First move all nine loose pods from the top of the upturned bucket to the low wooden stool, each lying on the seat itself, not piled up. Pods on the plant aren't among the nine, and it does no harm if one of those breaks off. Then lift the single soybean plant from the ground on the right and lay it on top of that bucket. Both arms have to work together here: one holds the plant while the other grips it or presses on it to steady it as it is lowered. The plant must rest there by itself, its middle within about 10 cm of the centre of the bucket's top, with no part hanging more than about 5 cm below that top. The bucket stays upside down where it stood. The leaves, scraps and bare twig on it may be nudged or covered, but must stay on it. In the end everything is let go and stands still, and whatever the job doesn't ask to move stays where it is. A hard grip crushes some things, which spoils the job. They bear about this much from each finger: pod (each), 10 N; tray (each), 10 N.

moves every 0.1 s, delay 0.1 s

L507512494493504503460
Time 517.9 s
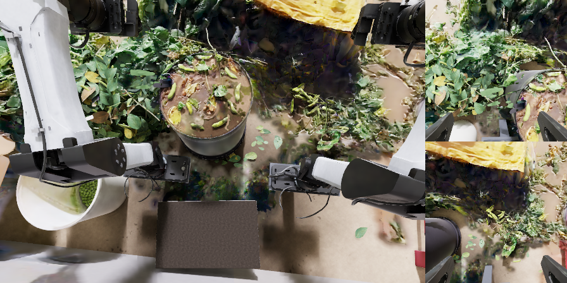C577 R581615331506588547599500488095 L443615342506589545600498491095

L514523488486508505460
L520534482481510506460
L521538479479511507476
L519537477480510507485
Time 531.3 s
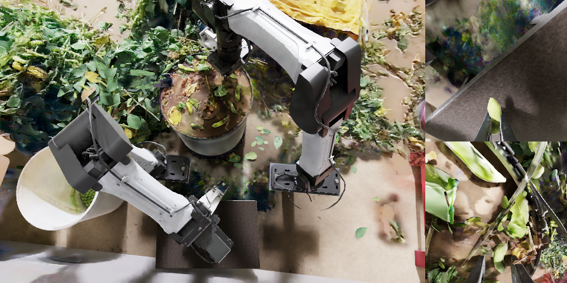C577 R505658335502600497573501568029 L483691235500600500577500436011

R498503502
R498503502
R500500500500500500500
hold
R500499501
R500498501
R500498501
R499498502501500501481 L499509498
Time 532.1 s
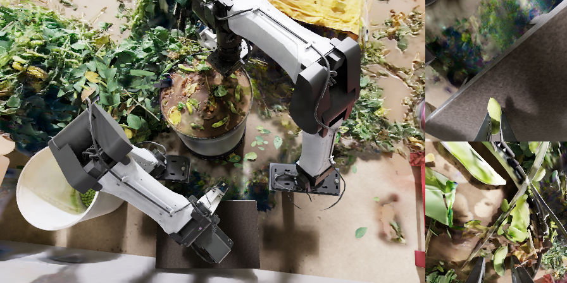C577 R505659335502600497573501568029 L483691235500600500577500436011

R497497503502500501481 L499518496
R497497503502500501489 L500519496
R498497503 L499517497
R498493503 L500510498
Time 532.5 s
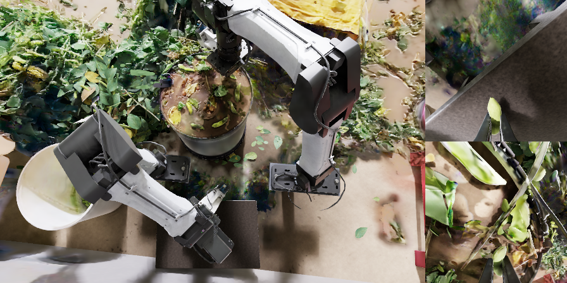C577 R505659335501600497574501568011 L484695235499600501577502436011

R498490503 L499507499
R498480503 L498505500
R498471502 L497505502
R503473494 L496504502501499500513
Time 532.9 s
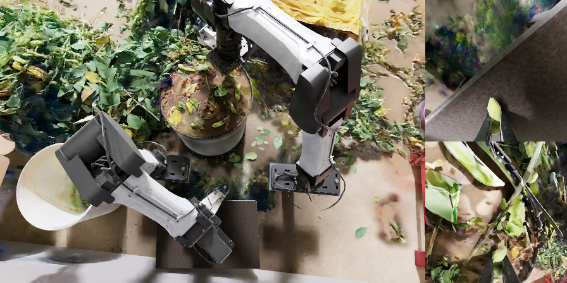C577 R504654336500600499574501568011 L484695234500600500577500436011

R509479484500501500500 L496504502501499500513
R516487471499502499500 L497492502501499500507
R520485464501503501500 L499479502
R518483466503504502500 L500468512500501500500
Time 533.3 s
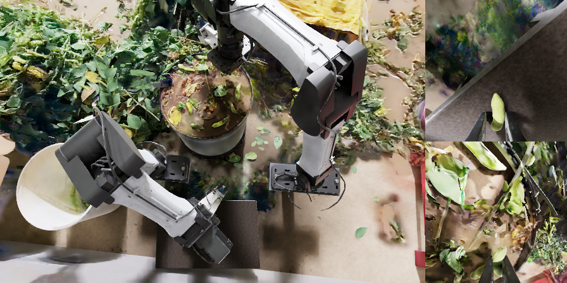C577 R508652330503600496574501567011 L483695235499600501577501436023

R515485472504504504500 L501461521499502499500
R511489478504504504500 L499460530500504500500
R508494484503503503500 L496470529501505502500
R507494485504503503500 L494472530502508503500
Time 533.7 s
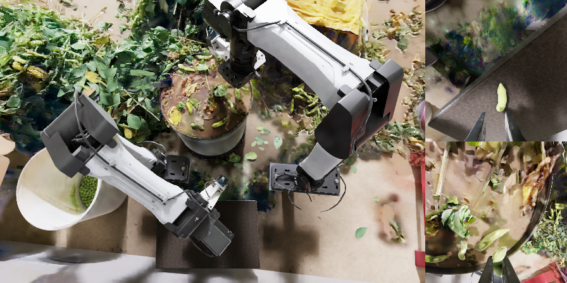C577 R513650321502600496577501564011 L484684240503600498577497437023

R507494484504503504500 L495471531501510502500
R510493480504503504500 L496466534500512501500
R508492484504503504500 L496470526500511501500
R508492484504503504500 L494471526500513502500
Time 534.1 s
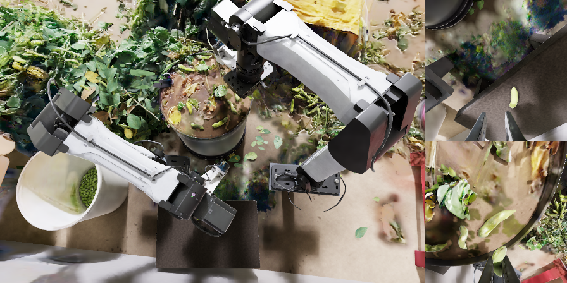C577 R516650314501600496578502562011 L484676250503600498575497433023

R508495483503503504500 L493470529500515502500
R510496479503503504500 L495466533499515501500
R508495484503502504500 L495470525499514500500
R508495484504503504500 L494471524499517501500
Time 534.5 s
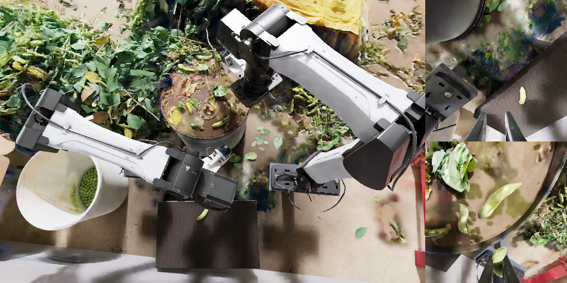C577 R520650308500600496580503560011 L484668260503600498570497428023

R509497483503503504500 L493471527499518501500
R511499479502503504500 L495466532499518499500
R508497484503503504500 L495471524499517498500
R510502479503503504500 L494471522499522498500
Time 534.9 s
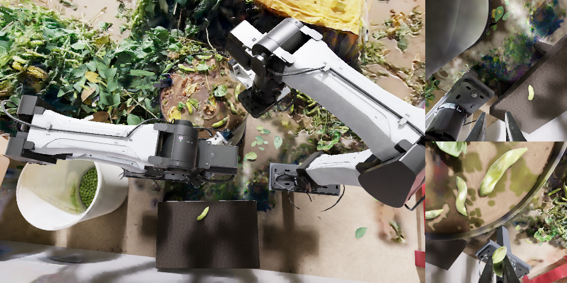C577 R524650302498600496582504558011 L484660270503600498563497422023

R513507473502504504500 L494471524500524498500
R515513466501504504500 L497468530500524496500
R514513466502504505500 L498468532500525495500
R508515466503504505500 L498476535500525497500
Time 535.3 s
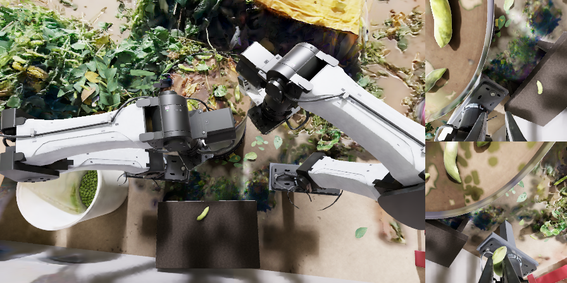C577 R529654291497600495583505556011 L483652280505600499550496414023

R505516466503505504500 L499483537500525499500
R499517466503505504500 L501489538500524500500
R496517467503506503500 L504490539500524499500
R492519468504507502500 L507490540500523499500
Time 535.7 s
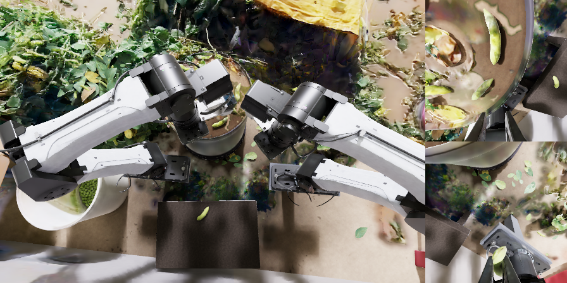C577 R531660278496600496582506557011 L481649293501600497537497407023

R489520470504508501500 L508489542501522498500
R487521472504510501500 L509490543502521498500
R485522474505511501500 L508490544503519498500
R483523475505511502500 L508490546503518498500
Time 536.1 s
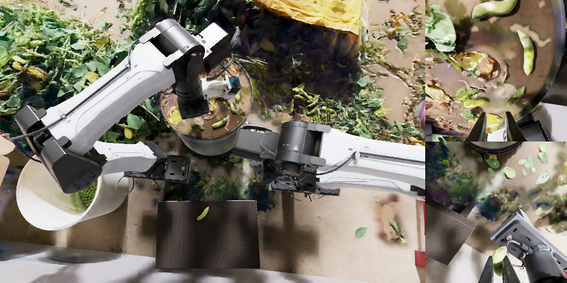C577 R529667265499600496581503558011 L482648306499600494523494403023

R481523475504510502500 L508490547503516498500
R479524475504510503500 L508490549504515498500
R478524474504509504500 L508490548504514498500
R477526473503508505500 L507490548504513498500
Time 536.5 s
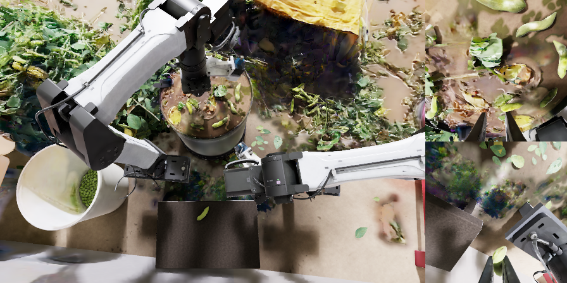C577 R526675254504600498583498556011 L484647320497600495512495401023

R476525473503508506500 L507491548503511498500
R477524476502508506500 L506492548503509498500
R479520479502507507500 L505494545502508498500
R481517483501506507500 L503495538502507498500
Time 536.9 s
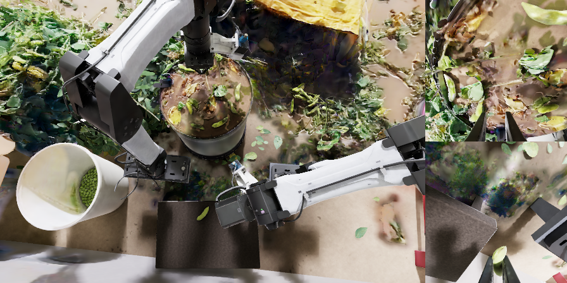C577 R523683245505600499584496553011 L486646336498600497505497400023

R484513487501504506500 L502495530501506499500
R485512489501504505500 L500498520500504499500
R487511490501503505500 L498501513500503499500
R489509491501502505500 L497504508
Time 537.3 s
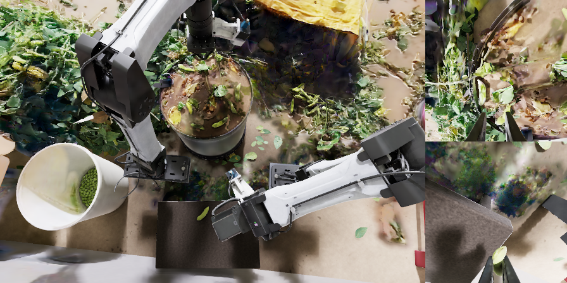C577 R520688240504600499586497551011 L487647344498600498502498400023

R490507492501502505500 L497504508
R491506494501501504500 L499505508
R492506495502501503500 L498507508
R492505496502501503500 L499507508
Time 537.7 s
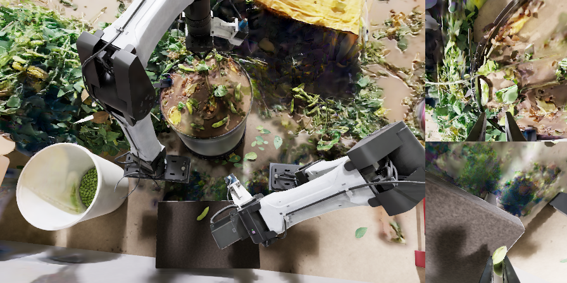C577 R519690237503600499586498551011 L486648345498600497501497400023

R491504495501501504500 L499507507
R490502496501501505500 L499506507
R490500497501501505500 L499504505
R492499499501500504500 L499503505
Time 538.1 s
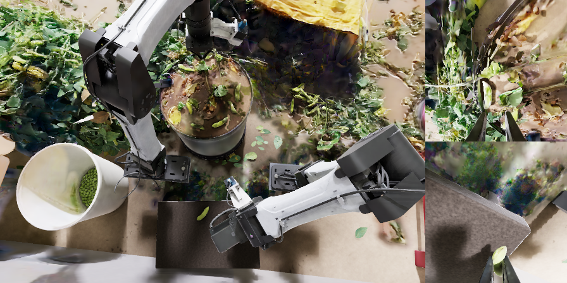C577 R519692236503600499586498550011 L486649346498600497501497400023

R492498501501500504500 L499502504
R493498501501500504500 L499502504
R493498501501500504500 L499502503
R494498502501500503500 L499502503
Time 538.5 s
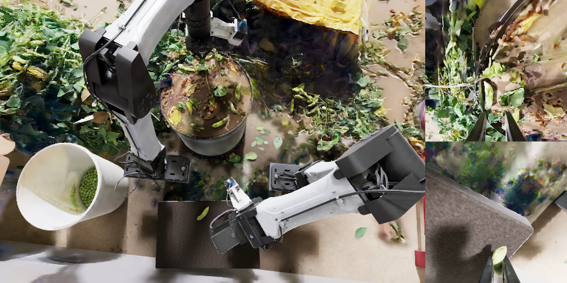C577 R518692235502600499587498550011 L486650346498600498501498400023

R495498502 L500501502
R496498501
R497498500
R497498500
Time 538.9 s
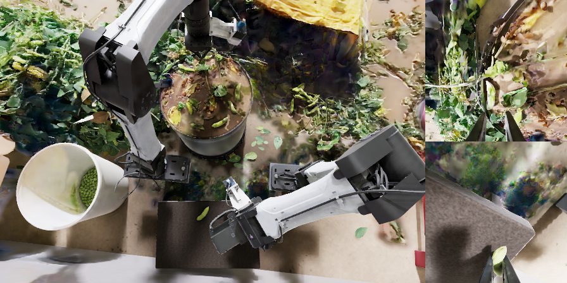C577 R517692236501600500587499550011 L485650347498600498500498400023

R498498500
R498498499
hold
hold
hold
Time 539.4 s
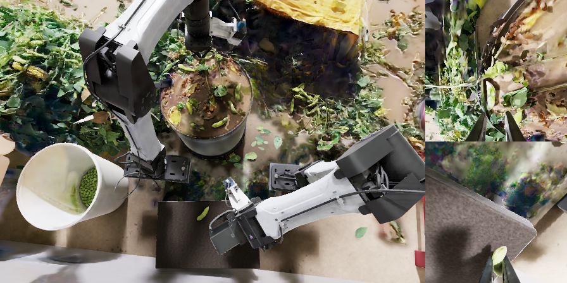C577 R516692236500600500587500550011 L485650347498600497500497400023

hold
hold
L501503500500497500500
L501505500500495500500
L502508500500493500500
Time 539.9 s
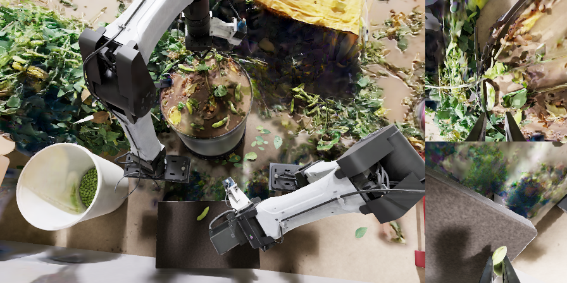C577 R516691236500600500587500550011 L486650347499600498501498400023

L502510500500494500500
L502510500500495500500
L501508500501497500500
L501507500
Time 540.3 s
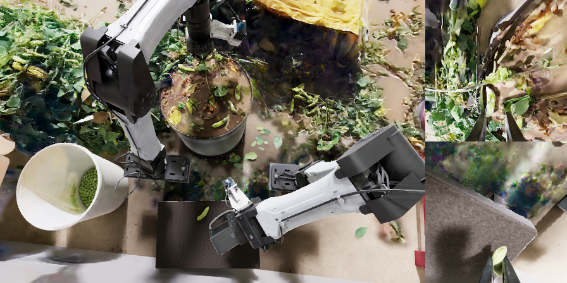C577 R516691236500600500587500550011 L486653347499600497505497400023

L501506500
L501505500
L501504500
L501503500
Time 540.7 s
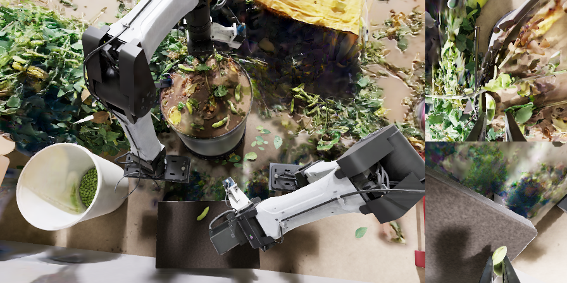C577 R516691236500600500587500550011 L486656347499600497505497400023

L501502500
L501502500
L500503500
L500504500
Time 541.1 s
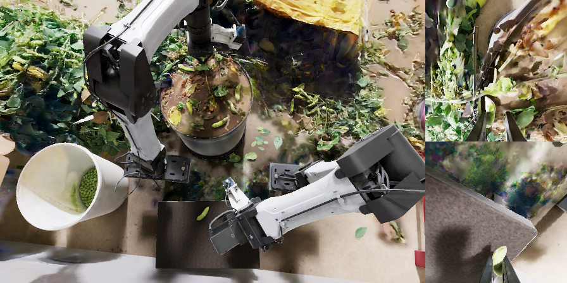C577 R516691236500600500587500550011 L486656347499600496506497400023

L500500500500500500500
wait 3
L502499500
L503498501501499500500
L503499503
L502499505
L501500505
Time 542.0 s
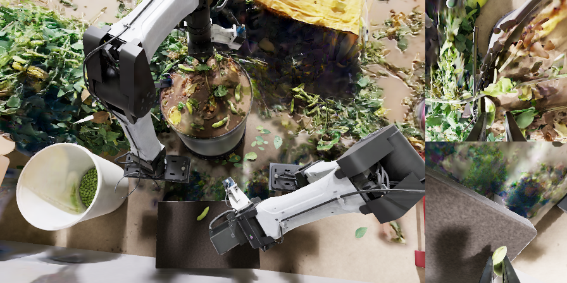C577 R517691236500600500587500550011 L486656347499600496506496400023

L501501504
L501502504
L501502504
L501502504
L502502503
L502502503
L501502504
L501502504
L501502504
L502502503
L501502503
L501502503
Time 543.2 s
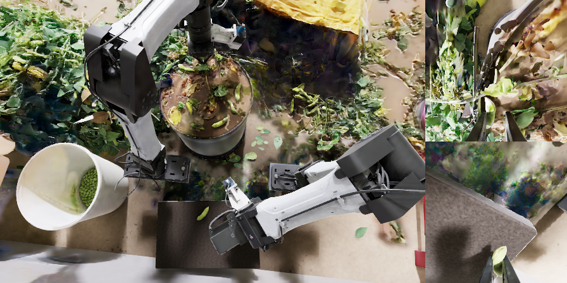C577 R517691236500600500587500550011 L486656347499600496506496400023

L501502503
L501499502
L501496502
L501494501
L501492500
L500489500
L500486500
L501483500
L500483500
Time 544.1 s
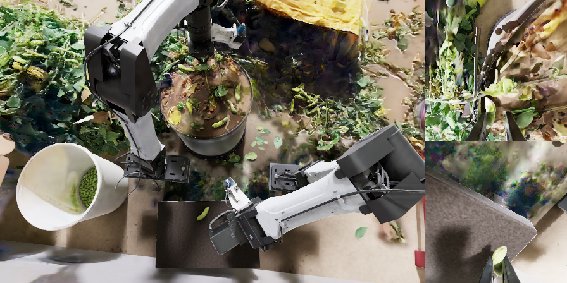C577 R517691236500600500587500550011 L486656347499600495507496400023

L500488500
L499493499
L499495499
L499497499
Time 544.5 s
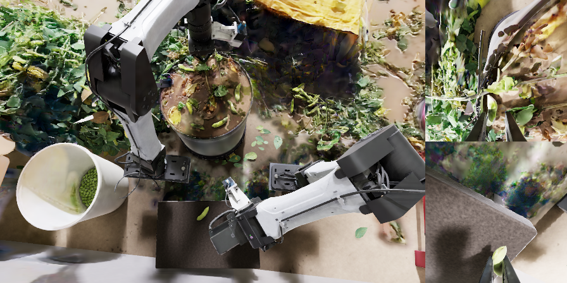C577 R517691236500600500587500550011 L486655347499600496508496400023

L499499499
L499501499
L499502499
L498502500
L498500500
L498501500
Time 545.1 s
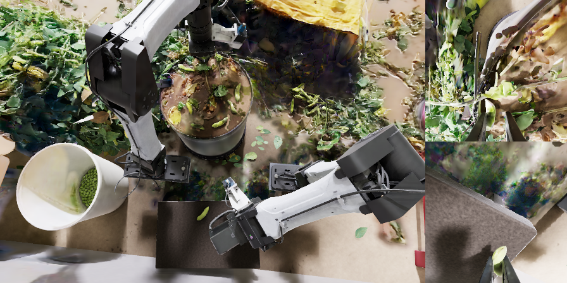C577 R517691236500600500587500550011 L487657347499600495508495400023

L498502501
L500500500500500500500
hold
hold
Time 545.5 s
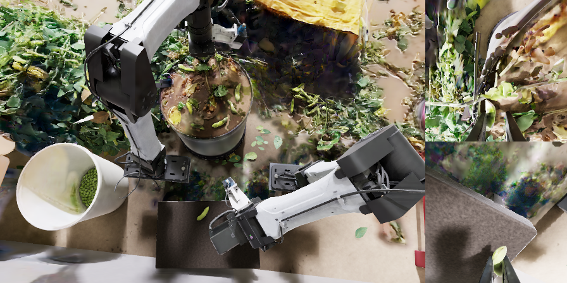C577 R517691236500600500587500550011 L487657347500600496508496400023

hold
R501509498 L498501501501501501486
R501518496 L497503503502501501486
R501521497 L497502501501501501493
R502520498 L497502499
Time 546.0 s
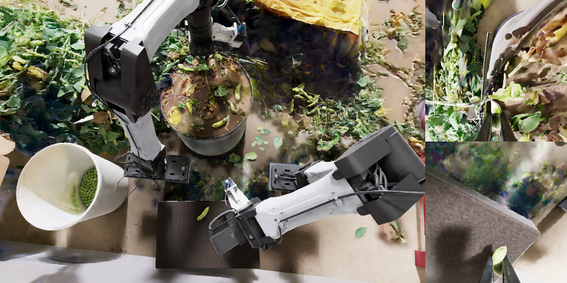C577 R517694235501600500586499551011 L486657348499600498508498400010

R500513498 L497498499
R499508497 L497494499
R501507498 L498484498
R503506500 L498474498
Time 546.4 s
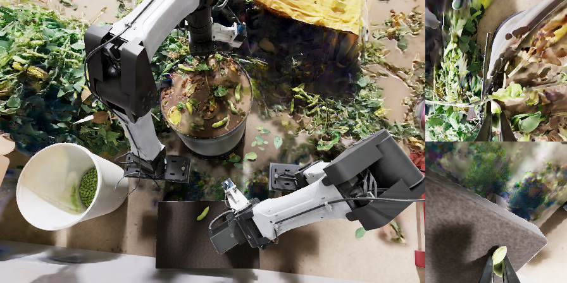C577 R516696235499600499586501551011 L487657348499600498508498400010

R504506500501501499512 L496472483
R504506501501501499512 L492473469501500500500
R504494501501501499508 L487479452
R502480501 L486481443498498501500
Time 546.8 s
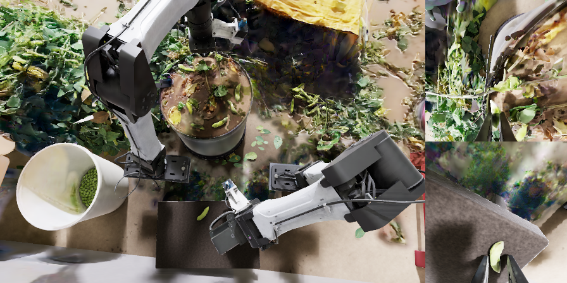C577 R517697235500600500587500550022 L486653345500600499508499400010

R503467507500501500508 L487483443499497501500
R503457513500502501507 L487487444498496501500
R506456522500504501500 L486490445498496501500
R512459530501505499500 L486490447498496501500
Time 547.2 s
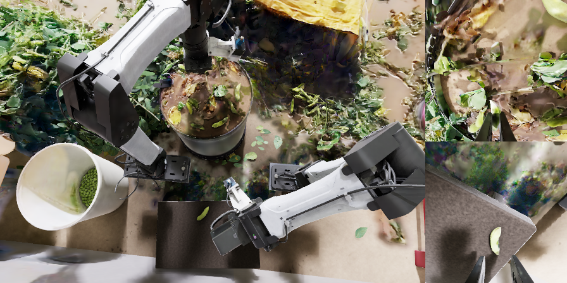C577 R517687237497600498588503548029 L484651330500600499511499401010

R513469526502503498500 L488490458498496501500
R514471527502503498500 L488491459497496500500
R514470529502503498500 L487492457497495501500
R511471528501503499500 L486494458496496501500
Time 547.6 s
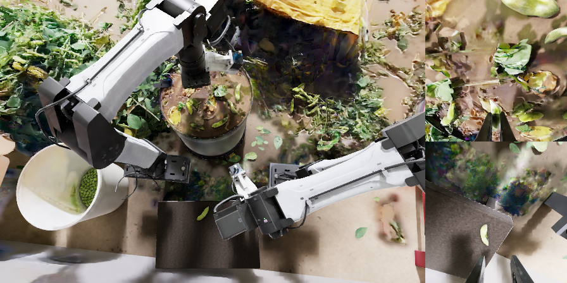C577 R520678245498600499591503541029 L483650320501600500514500401010

R512469529501503501500 L487492455496496500500
R514469531501503501500 L486493453496496500500
R513473527 L486494456495496500500
R513473528501502501500 L485493453495495500500
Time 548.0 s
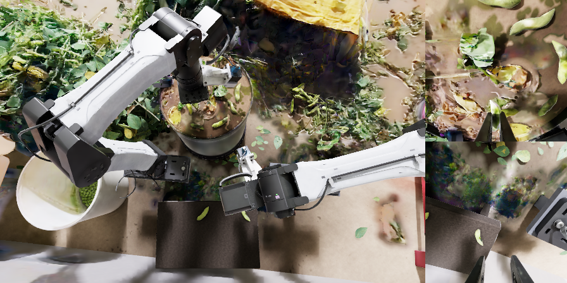C577 R522670254495600499594505534029 L483650310503600500517500401010

R514473530501503501500 L483494450494494500500
R515471535501505502500 L483496443494494500500
R515469536500504503500 L481496441493492499500
R513470535500503502500 L481497441493490499500
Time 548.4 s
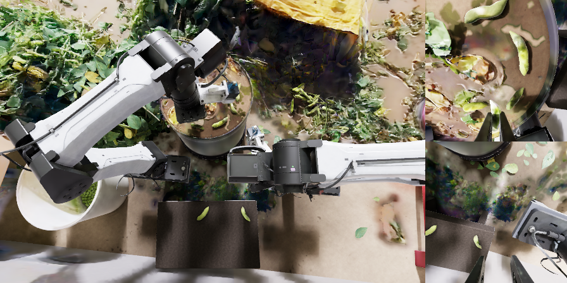C577 R525663265492600500597507523029 L482649298507600500520498402010

R511472535499502502500 L480499443493489499500
R504473534499501501500 L480507445493487501500
R499474534499501501500 L480513449494485502500
R492475534499501499500 L481519453495483504500
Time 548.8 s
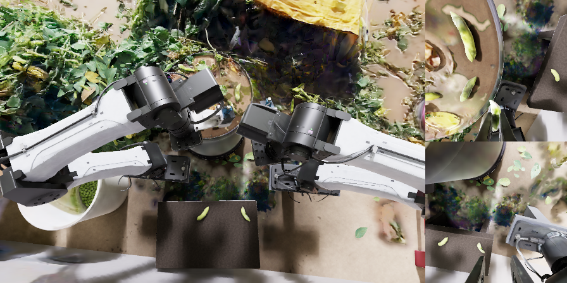C577 R527655278491600501599509513029 L480651281510599496525494403010

R488477534499502499500 L484520457497481504500
R484477535499503499500 L488520462499478505500
R483478535500505499500 L491520465501476505500
R482479535500506499500 L493521469503475505500
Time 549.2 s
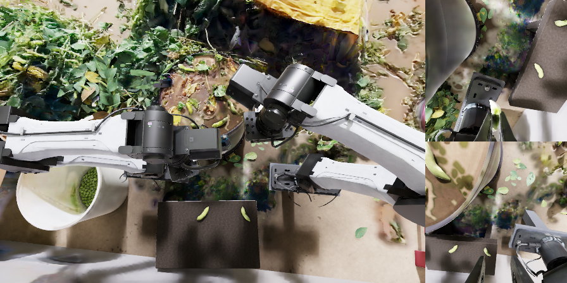C577 R522650290495600499600505506029 L478658265507600493534491406010

R483481536500507498500 L494522471504474505500
R484484537500507497500 L494523473504473504500
R484485538501507497500 L495522473505474502500
R485489539501507497500 L493524475504475501500
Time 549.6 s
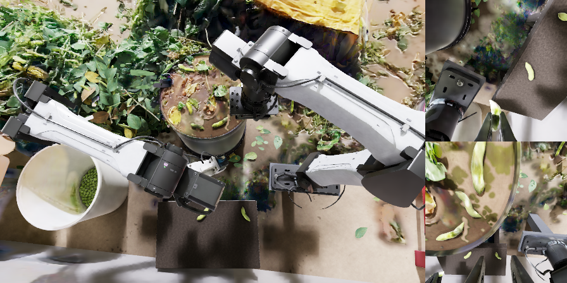C577 R514646301497600498600503499029 L477667253500600496549497413010

R487491540502508497500 L493526477504475500500
R491495536501507498500 L491529481503477499500
R495499530501506498500 L490531482503480499500
R498500525501504498500 L491529485503483498500
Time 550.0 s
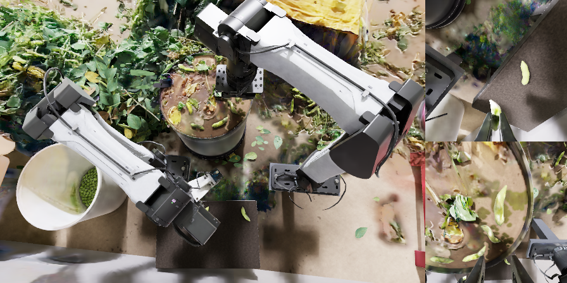C577 R509646313498600498600501492029 L474677243498600498564499423010

R500498518502503499500 L495520490503486498500
R502500515 L497515492502488497500
R503502513 L497513495502490497500
R503504513 L494514498503493498500
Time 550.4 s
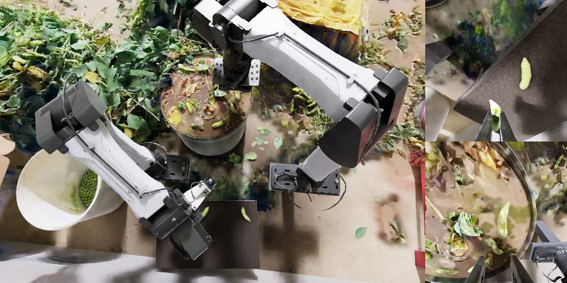C577 R508647316499600498599500489029 L473684237499600497572498430010

R502506513 L494512501504494499500
R503507511 L496509502504495499500
R503506510 L496506503504496499500
R503505510 L496506505504497499500
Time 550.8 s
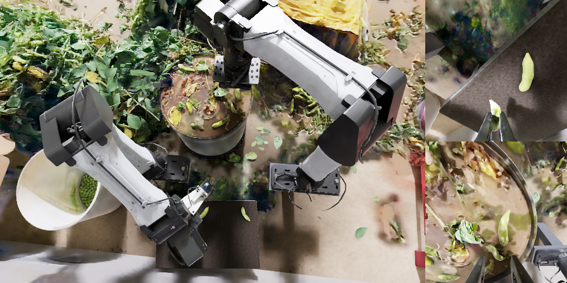C577 R508649318499600498599501488029 L472688234500600497575498434010

R503505509 L495505507504498499500
R503506509 L494506508505498499500
R504506509 L494505508505498500500
R503504508 L495503509505499500500
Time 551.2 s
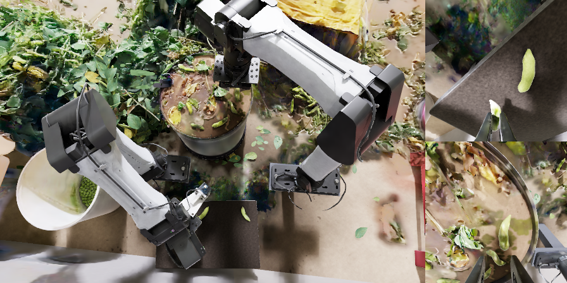C577 R508650319499600498599501488029 L471691232500600496577497436010

R503502507 L497500511505499500500
R503501506 L496499512505500500500
R503501505 L495499514506501500500
R503501505 L495499514506501500500
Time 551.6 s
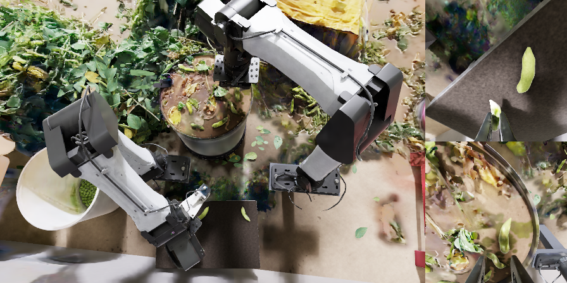C577 R508650320499600499599501489029 L471691231501600495578497437010

R503501505 L495499515506501500500
R502501503 L496498514506501500500
R501500502 L496498512505501500500
L497498508503501500500
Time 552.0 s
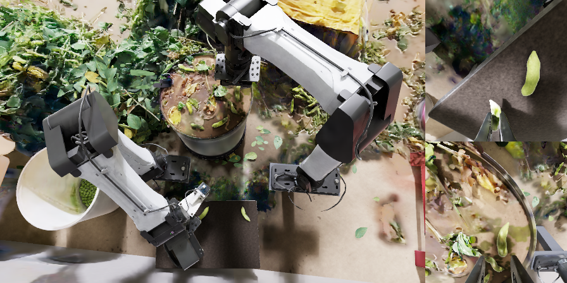C577 R509651321499600500599501489029 L471691234501600499577499437010

L498499505
L499499503
hold
hold
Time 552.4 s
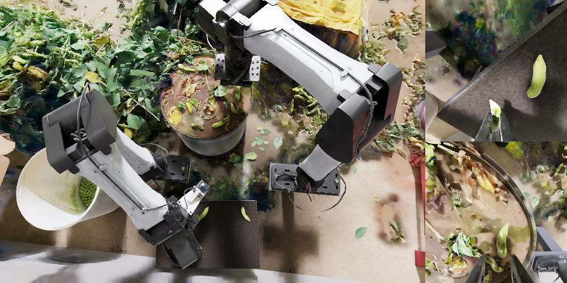C577 R509651321499600500599501489029 L470691235501600501577500436010

hold
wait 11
R502509500 L500509496
R504518500499501500500 L500518493
R505522499 L500520494
